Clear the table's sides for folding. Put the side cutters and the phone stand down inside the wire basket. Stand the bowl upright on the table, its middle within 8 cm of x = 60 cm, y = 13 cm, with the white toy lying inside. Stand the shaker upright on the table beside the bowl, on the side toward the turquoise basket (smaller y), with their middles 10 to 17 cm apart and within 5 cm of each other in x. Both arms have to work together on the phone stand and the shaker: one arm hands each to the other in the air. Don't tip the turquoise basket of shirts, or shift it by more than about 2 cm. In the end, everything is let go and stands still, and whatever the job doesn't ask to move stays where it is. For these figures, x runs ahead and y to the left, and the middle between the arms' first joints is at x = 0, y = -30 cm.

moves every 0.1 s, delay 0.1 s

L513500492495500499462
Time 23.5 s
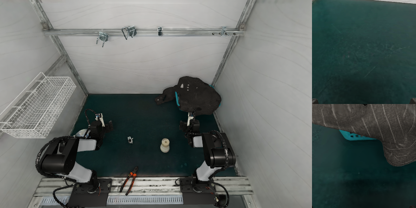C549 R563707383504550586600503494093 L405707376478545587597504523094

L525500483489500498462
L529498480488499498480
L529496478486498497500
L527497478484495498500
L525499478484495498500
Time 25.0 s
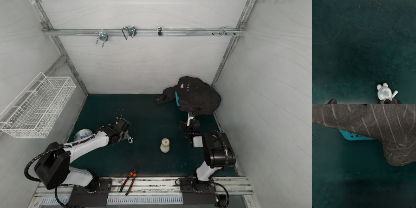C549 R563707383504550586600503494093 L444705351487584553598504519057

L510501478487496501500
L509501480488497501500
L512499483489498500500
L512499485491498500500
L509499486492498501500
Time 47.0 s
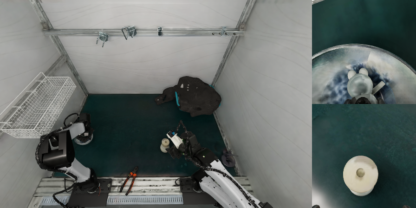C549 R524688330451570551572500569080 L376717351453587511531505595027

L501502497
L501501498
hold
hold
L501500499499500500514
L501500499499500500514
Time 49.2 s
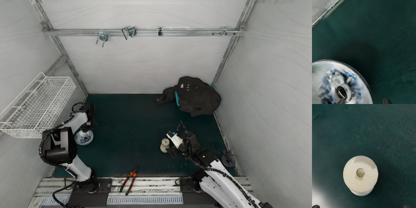C549 R524688330451570551572500569080 L382705361451586512560524576040

L503510499498508507500
L499507504501505506500
L496504509503503505500
L495505509503503505500
L495504508503502504500
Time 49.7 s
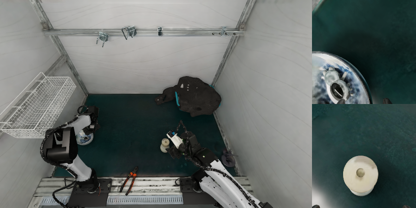C549 R524688330451570551572500569080 L384710359449585512566529570040

L495504508503502504500
L494503508503501504500
L494505508503501504500
L494505507502501504500
L494502507502501504500
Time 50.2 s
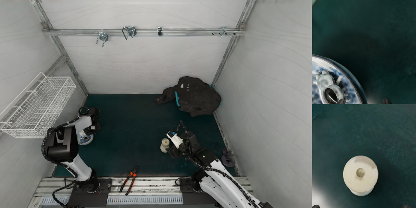C549 R524688330451570551572500569080 L384713359449585513566529569040

L494499507503501504500
L495497506503501504500
L495496506503501504500
L495496505502501504500
L495495505502501504500
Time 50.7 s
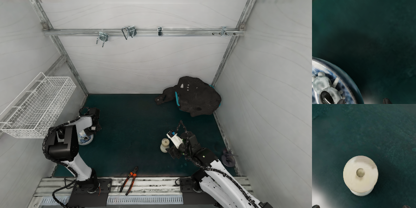C549 R524688330451570551572500569080 L384715360449585513567529569040

L496496504502500503500
L497497503
L498498502
L499499501
hold
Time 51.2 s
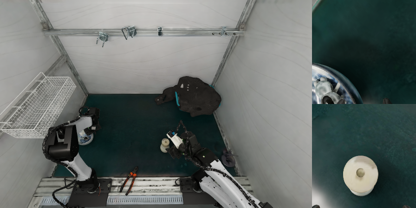C549 R524688330451570551572500569080 L382714361446583515566530569040

hold
hold
L500500500500500500460
L500500500500500500460
L500500500500500500483
L502500500500500499493
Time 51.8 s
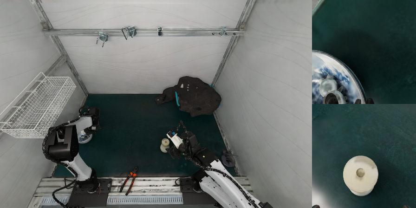C549 R524688330451570551572500569080 L382714361446583515566531569008

L501500500500500499493
L501500500500500499493
R495505505 L500492501
R489511510500498500500 L500484501
R487514512 L501478509500503500493
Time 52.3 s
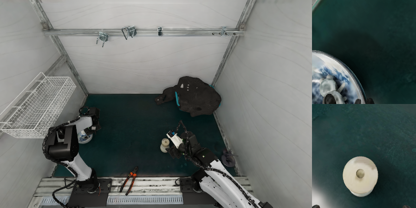C549 R523689331451570551572500569080 L382714361447583515566531568008

R487513513 L502472519501507500493
R487507511 L503470535503512501493
R489504511503499502500 L505473544503516501493
R492501508503500502500 L504482536501514501493
R494502507 L506489538500516500493
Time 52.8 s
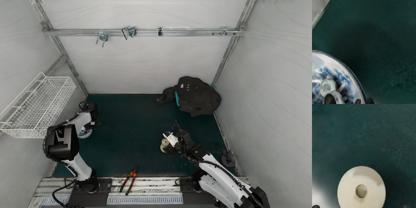C549 R519695335451572548570501571080 L383707369448583520572530563008

R494502506 L508491541500518500493
R494504506 L509489547501519500493
R495505506 L510488552502521501493
R495505505 L511487554503521501493
R495504505 L511487555504521501493
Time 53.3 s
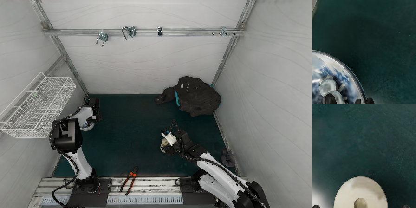C549 R517697337450571549570500571080 L384707383454585527584531546008

R495504505 L512488557504521500493
R496504505 L512488558505522500493
R496504505 L513488558505522500493
R496504504 L514489556504522501493
R496504504 L514489557504521501493
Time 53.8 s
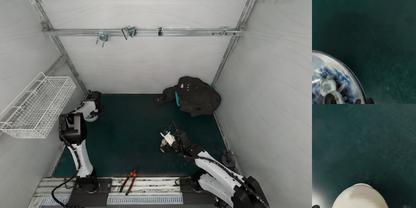C549 R516699338450571549570500571080 L386709400462585535591529528008

R496504504 L515489556504521500493
R497503503 L515491551504520500493
R498501502 L514492543504518500493
L513492536504516500493
L511489529504513500493
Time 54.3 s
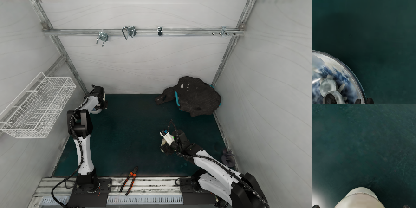C549 R515700339450571550570500571080 L389712418471586542596529507008

L510489526505511500493
L509489524506509500493
L508489523506508500493
L508489522506507500493
L507490519506506500493
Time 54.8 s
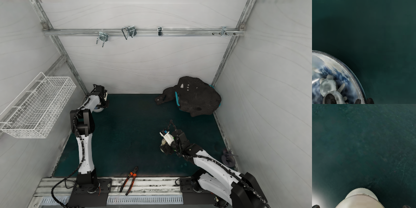C549 R515700339450571550571500571080 L390714422475586544596528500008

L507494516506505500493
L507496514506504500493
L507498514506504500493
L506498514506504500493
L506498513505503500493
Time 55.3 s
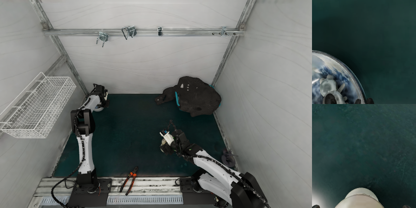C549 R515700339450571550571500570080 L390714423475586545596529499008

L506498512505503499493
L506498511504503499493
L506498511504503499493
L506498511504503499493
L506498510504503499493
L506498508503503499493
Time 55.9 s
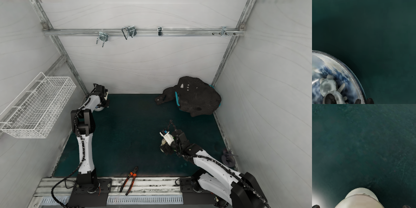C549 R515700339450571550571500570080 L390714425475585546596529499008

L504498506
L503498503
L501498502
L501498500
L501498500
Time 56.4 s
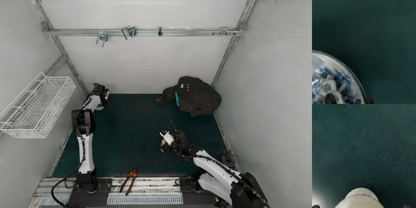C549 R515700339450571550571500570080 L391714426476584549596529497008

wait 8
R500500500500499500460 L500499500500500500529
R500500500500499500460 L500498500500499500529
R500500500500499500460 L499499500500499500522
R500500500500500500460 L498500498
R500500500500500500460 L497502497
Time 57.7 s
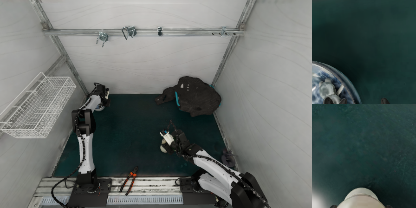C549 R515700339450571550571500571046 L392713427477584550596528497036

R500500500500500500460 L497502497
R501496500 L498487496
R501492499 L499472494500500500500
R501488498 L500460494
R502483497 L505452493503503498500
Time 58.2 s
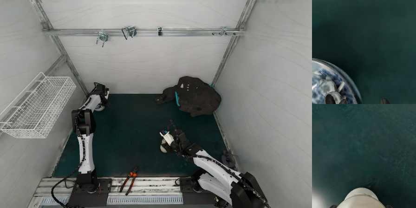C549 R515700339450571550571500571046 L392712426477585548596528496036

R503476497 L510445491506506496500
R497470502500499500490 L517448488509511492500
R491465507502498502490 L522456485511515490500
R478461517503496503490 L526470482511518489500
R470463523503494503490 L529479483513520488500
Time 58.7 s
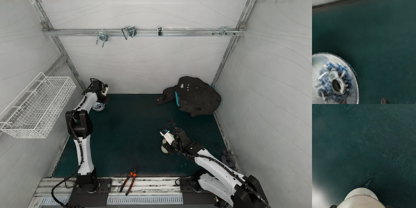C549 R515696338452574547571501571046 L398698422488583555597521489036

R474470519503495503490 L520484491512516491500
R470470520504493504490 L516481493513514492500
R467469522505493504490 L515477494514513492500
R459466528505492504490 L517477487514514491500
R455463531506491505490 L519475484515515491500
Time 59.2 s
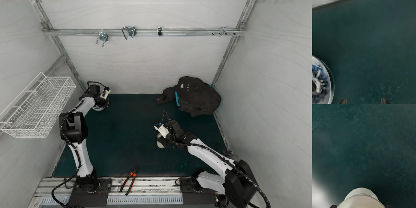C549 R506692345450576542566501575046 L405698415508579560596510474036

R455462531506491506490 L519474483515515491500
R456463530506491506490 L520475482515516491500
R467468521505493505490 L515478489513512493500
R467469520505493505490 L515480487513512493500
R465470520504492504490 L517481483513513492500
